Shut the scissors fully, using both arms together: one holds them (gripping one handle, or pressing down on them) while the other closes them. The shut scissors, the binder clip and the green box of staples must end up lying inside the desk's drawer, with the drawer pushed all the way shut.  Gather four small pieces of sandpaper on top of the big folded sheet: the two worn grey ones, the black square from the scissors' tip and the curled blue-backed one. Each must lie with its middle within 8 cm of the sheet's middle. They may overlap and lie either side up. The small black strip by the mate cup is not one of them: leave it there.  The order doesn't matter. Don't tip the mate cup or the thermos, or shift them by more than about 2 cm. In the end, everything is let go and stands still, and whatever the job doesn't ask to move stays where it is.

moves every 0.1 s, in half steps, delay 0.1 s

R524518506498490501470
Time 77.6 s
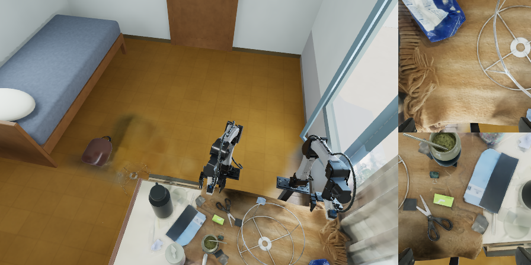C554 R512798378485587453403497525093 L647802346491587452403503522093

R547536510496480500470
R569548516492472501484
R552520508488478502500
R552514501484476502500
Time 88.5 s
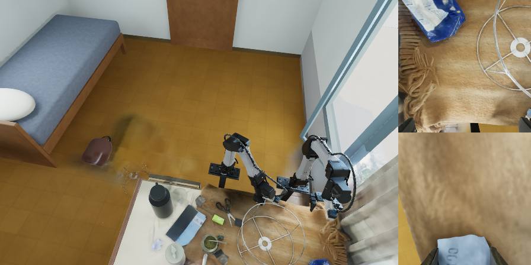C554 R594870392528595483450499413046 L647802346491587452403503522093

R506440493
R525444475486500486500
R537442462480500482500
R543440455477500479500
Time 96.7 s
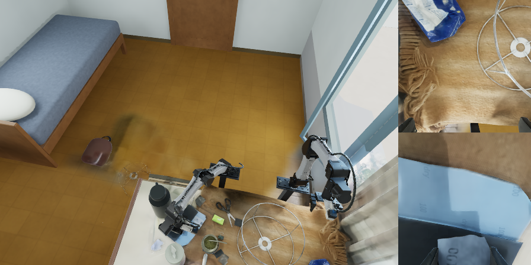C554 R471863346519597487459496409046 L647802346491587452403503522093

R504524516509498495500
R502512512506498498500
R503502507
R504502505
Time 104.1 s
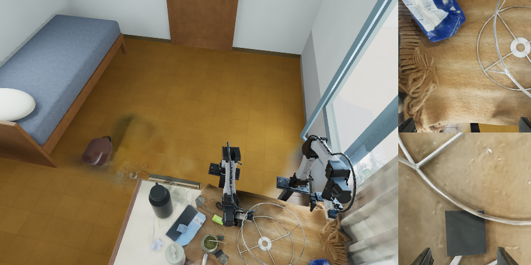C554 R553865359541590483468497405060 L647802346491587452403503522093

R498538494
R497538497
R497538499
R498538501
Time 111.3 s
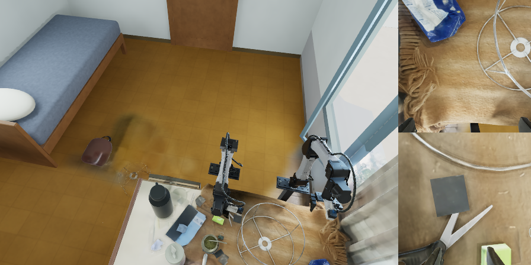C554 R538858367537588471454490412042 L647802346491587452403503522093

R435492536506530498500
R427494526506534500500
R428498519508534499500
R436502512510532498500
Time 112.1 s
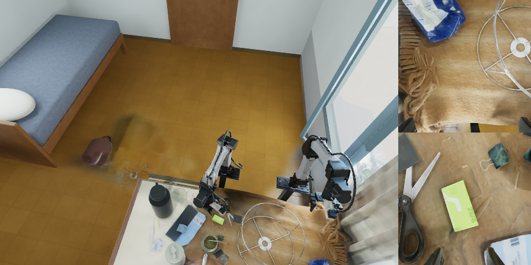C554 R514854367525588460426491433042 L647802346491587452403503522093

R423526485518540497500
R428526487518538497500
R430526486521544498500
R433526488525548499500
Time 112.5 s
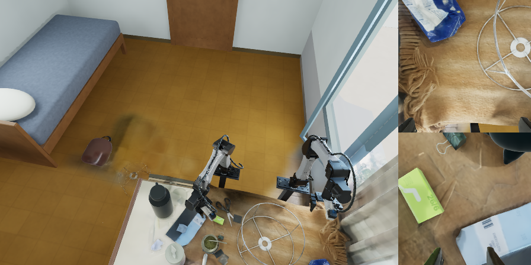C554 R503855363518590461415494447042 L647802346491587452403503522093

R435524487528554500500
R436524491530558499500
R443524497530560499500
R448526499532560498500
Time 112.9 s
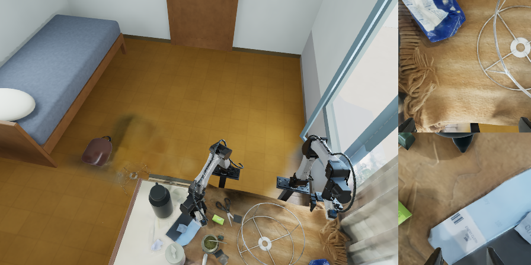C554 R494855358509593465405498469042 L647802346491587452403503522093

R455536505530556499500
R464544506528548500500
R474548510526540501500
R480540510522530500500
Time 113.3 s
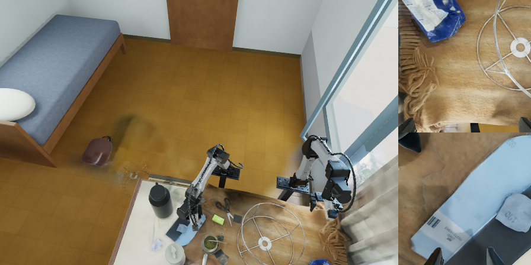C554 R488857356503596473400500491042 L647802346491587452403503522093

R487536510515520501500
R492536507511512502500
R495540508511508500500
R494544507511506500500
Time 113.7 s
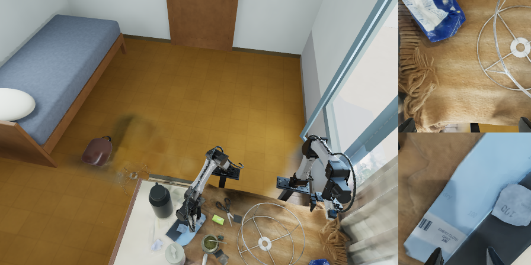C554 R487859356501597476400500498042 L647802346491587452403503522093

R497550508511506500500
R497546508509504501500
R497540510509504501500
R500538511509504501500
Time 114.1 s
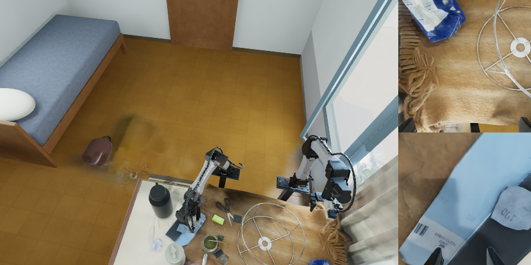C554 R487861356501597476400500498042 L647802346491587452403503522093

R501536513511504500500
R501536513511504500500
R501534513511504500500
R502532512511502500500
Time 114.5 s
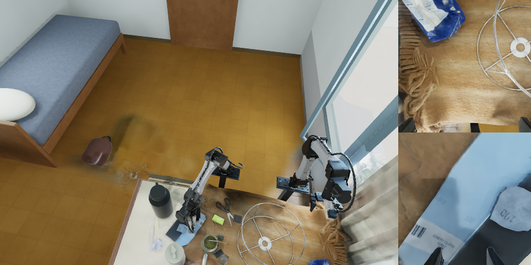C554 R486863356500597477400500499042 L647802346491587452403503522093

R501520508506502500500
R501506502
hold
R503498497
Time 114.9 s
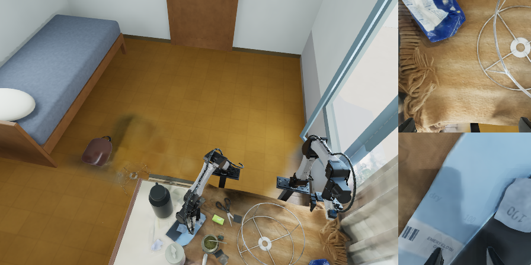C554 R486865357500598480400500501042 L647802346491587452403503522093

R504498499
R504498499
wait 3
R502462499500498500520
R502428499500500500520
R526426507496490501511
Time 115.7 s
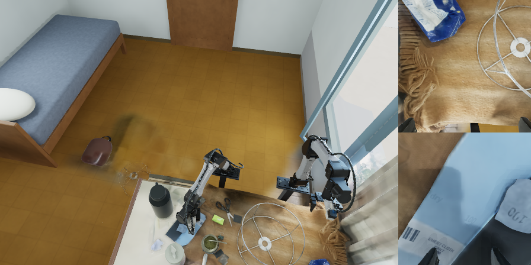C554 R487864357501598482400501500061 L647802346491587452403503522093

R553434516493482503500
R583452530493474503500
R568468527494476502500
R566474521492474501500
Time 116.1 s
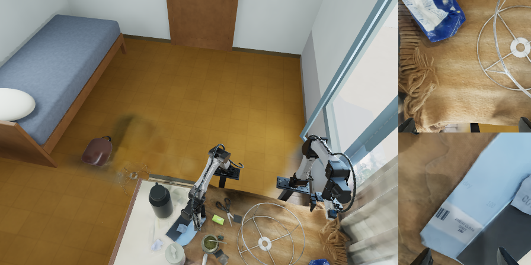C554 R497857361501598481400500491061 L647802346491587452403503522093

R566478520489470498500
R577478521486466497500
R585472519483460494500
R584472517479458491500
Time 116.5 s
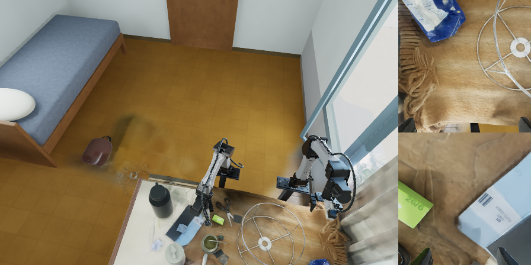C554 R508857367506598480403501477061 L647802346491587452403503522093

R569476512480464493500
R572480515480460488500
R579482514478456487500
R562482510480464488500
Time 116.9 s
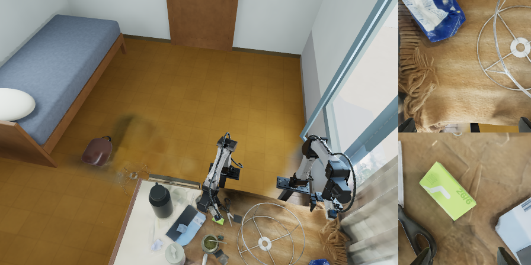C554 R518856371515596476409504459061 L647802346491587452403503522093

R566482509480462486500
R569484507480458486500
R575492505482448488500
R572496502483442489500
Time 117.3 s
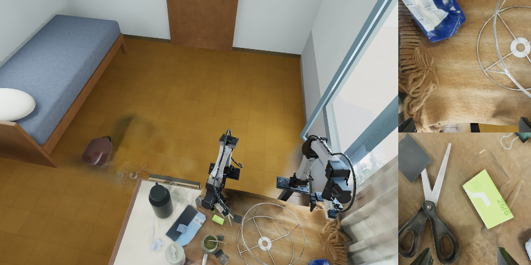C554 R528857375525593475419506442061 L647802346491587452403503522093

R559502492485442495500
R551510489489442498500
R535510491493458498500
R525514488496460500500
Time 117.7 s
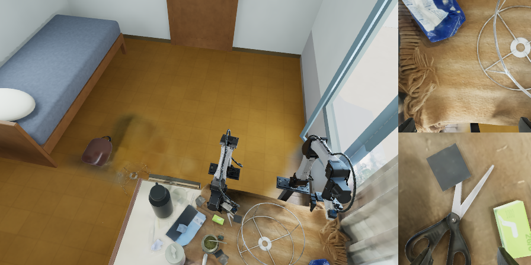C554 R535859374532592478437504423061 L647802346491587452403503522093

R519508482494464500500
R519508478493464503500
R513498478492472501500
R509496479493476503500
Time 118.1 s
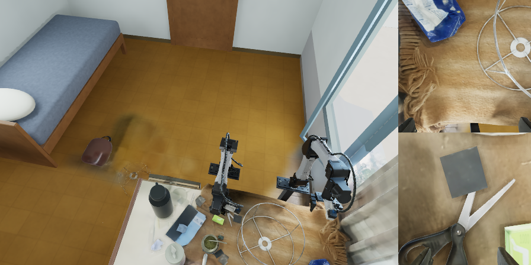C554 R538862373534593484450503414061 L647802346491587452403503522093

R505496479493478503500
R507502480495476504500
R505504481496476506500
R503504480496476506500
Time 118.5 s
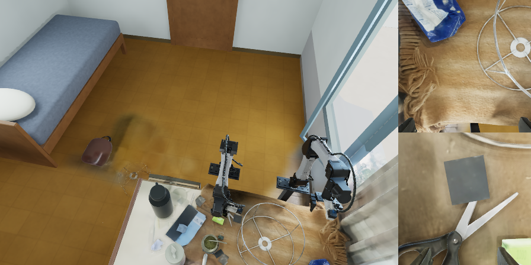C554 R539863371534593486459501409061 L647802346491587452403503522093

R500500483496482506500
R497496486497490503500
R496492491496494501500
R497492493
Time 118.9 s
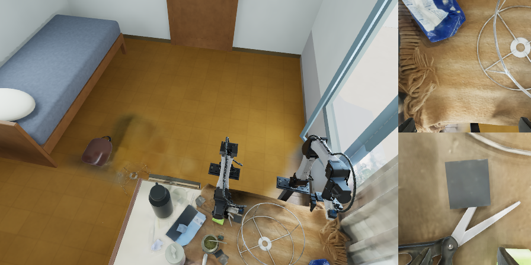C554 R539864370533593487464500407061 L647802346491587452403503522093

R497492493
R497492493
R497492493
R499496496
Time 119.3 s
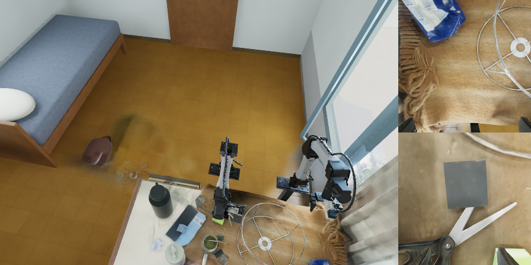C554 R539863369533593486465498406061 L647802346491587452403503522093

hold
R500502504
R500502504
hold
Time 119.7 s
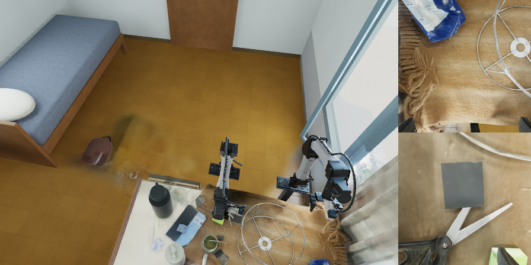C554 R539863369533593486466498406061 L647802346491587452403503522093

hold
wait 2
R530506488501502497500
R554512479500504494500
R555512476498504494500
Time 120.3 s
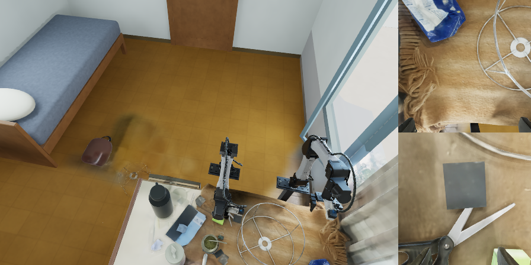C554 R541864369534593488466500406061 L647802346491587452403503522093

R556510472495506493500
R549510472495510493500
R551512476495510491500
R546512480496508491500
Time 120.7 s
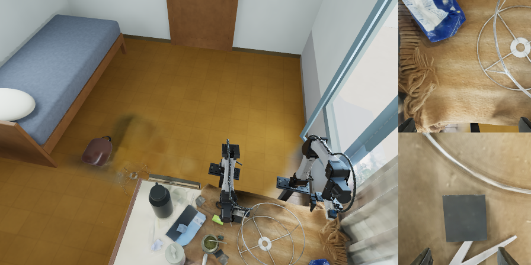C554 R549866365534593487466499406061 L647802346491587452403503522093

R535510484497508493500
R522516491498506494500
R516520496498504494500
R511524500
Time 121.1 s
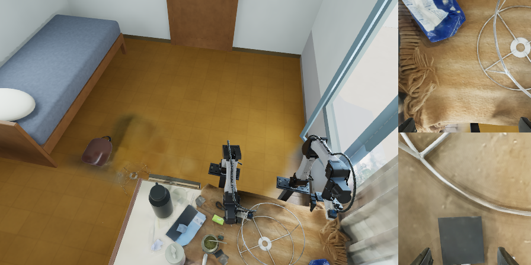C554 R552867364535592484463498407061 L647802346491587452403503522093

R511526500
R511524500
R511522500
R511516500
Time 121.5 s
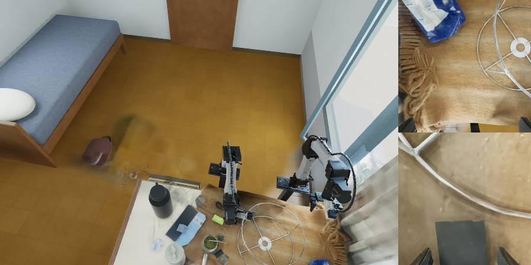C554 R552870364536592485463499407061 L647802346491587452403503522093

R511512500
R510510503
R508510505
R508510505
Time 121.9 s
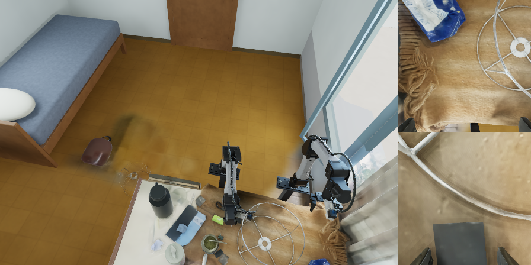C554 R552870363536592484463498407061 L647802346491587452403503522093

R508512505
R507510506
R505510507
R501510508
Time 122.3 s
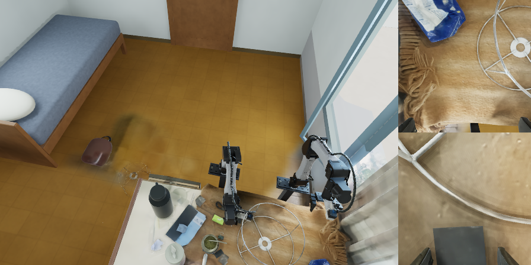C554 R553870363538591483462499407061 L647802346491587452403503522093

R499510509
R499510509
R497510510504500505500
R497510508504500505500
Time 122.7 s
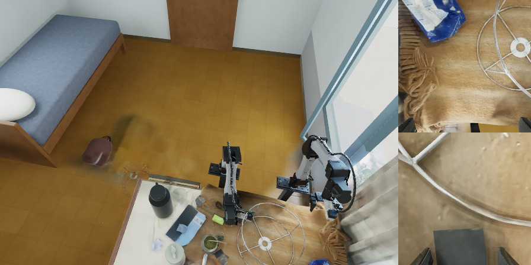C554 R553870363539590483462499408061 L647802346491587452403503522093

R497510508504500505495
R497508510504500505495
R497508508504498505495
R495508508504500505495
R495508508505500507495
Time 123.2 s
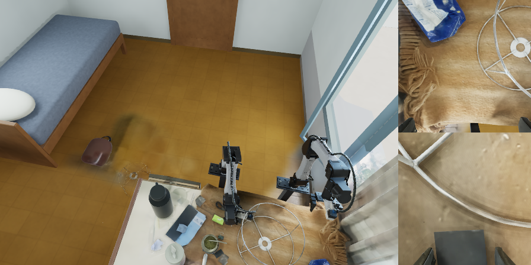C554 R554870363540590483462499408054 L647802346491587452403503522093

R495508508505500507495
R492508507505500507495
R492508507505500507495
R490508506505500507495
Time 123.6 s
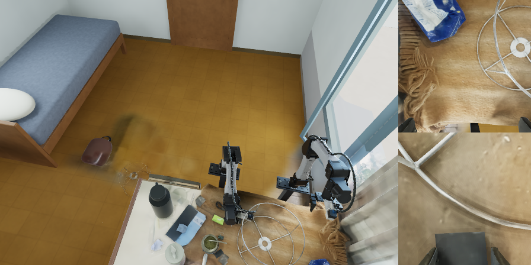C554 R554870363540590483462499407048 L647802346491587452403503522093

R490508506503500507495
R490508506503500507495
R491508505503500507495
R491508505504500505495
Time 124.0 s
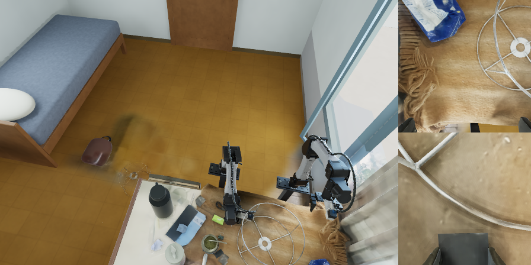C554 R554870363540590482462499407043 L647802346491587452403503522093

R491508505504500505495
R491506505504500505495
R486484508504500505509
R480462510504500505500
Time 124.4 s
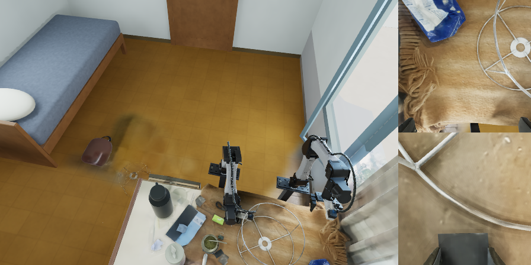C554 R554870363540590483462499407043 L647802346491587452403503522093

R452444521504500505500
R432424529
R445426517
R472432500488498496500
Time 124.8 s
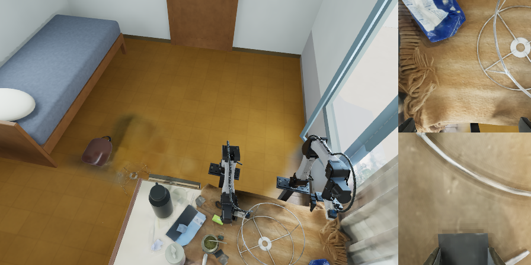C554 R545868368535593489460504409043 L647802346491587452403503522093

R501446487485494495500
R508452482484496493500
R508454477484496493500
R508454476483498494500
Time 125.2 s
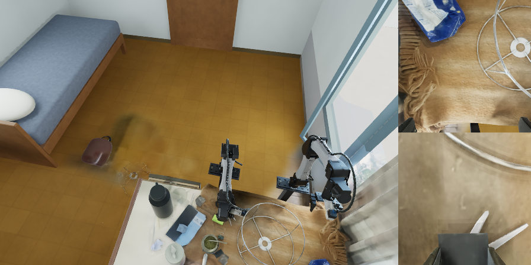C554 R544866370535593490462505408043 L647802346491587452403503522093

R508458477484498493500
R509468484489500494500
R507484491495500493500
R504496499
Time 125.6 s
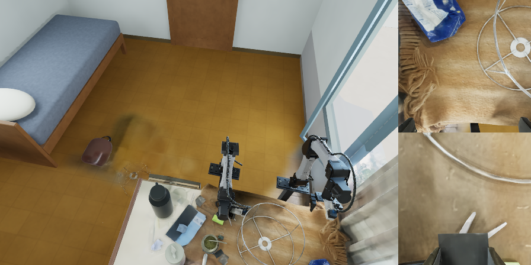C554 R545861367536592484462499407043 L647802346491587452403503522093

hold
hold
hold
hold
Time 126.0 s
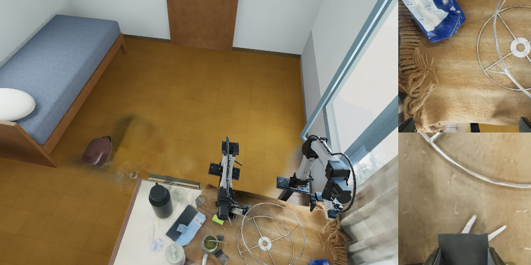C554 R545861367538591484463499407043 L647802346491587452403503522093

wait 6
R471490498498512501500
R445478496496526501500
R432470496496530501500
R427462494494536502500
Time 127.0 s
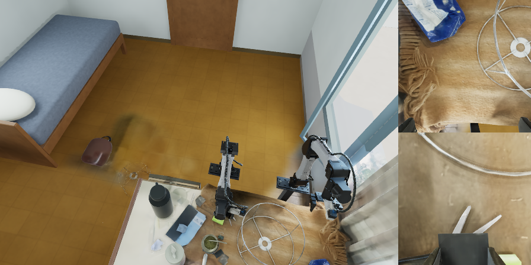C554 R539860367536591480454499411043 L647802346491587452403503522093

R424458493494538502500
R431464495496534501500
R426470492498538501500
R422476492498540501500
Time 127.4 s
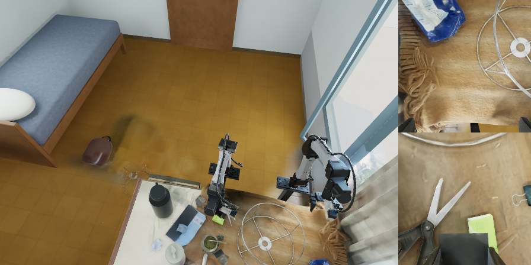C554 R528855365532591472439497421043 L647802346491587452403503522093

R431482493498536501500
R425490490500538500500
R422498487502540499500
R430502486502534499500
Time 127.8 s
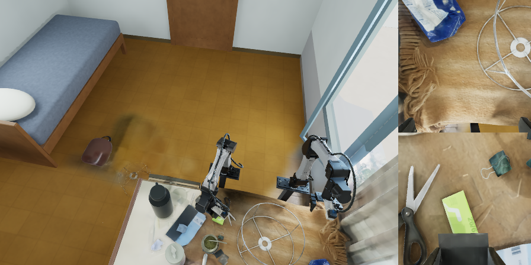C554 R517852364526590465425496434043 L647802346491587452403503522093

R423512485506540500500
R421516484506544500500
R431514484504536500500
R431514484508540503500
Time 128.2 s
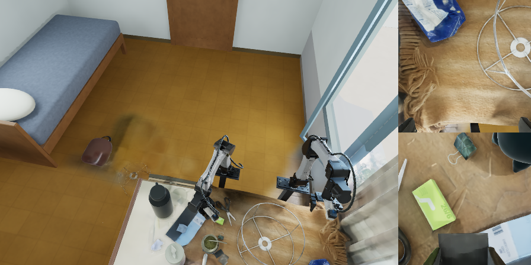C554 R507853363522590463414500449043 L647802346491587452403503522093

R434514480512544504500
R431516477515552505500
R432520479517556504500
R437520486519560505500
